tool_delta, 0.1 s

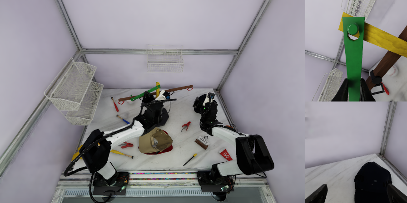R 361 672 569, 23 17 96, 97 5 -24, 92. L -27 565 522, -28 3 96, 37 93 8, 19. Camera 885, 1 77 64, 100 -1 0

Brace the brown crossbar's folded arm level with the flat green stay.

R500500500 L500500500500500500487
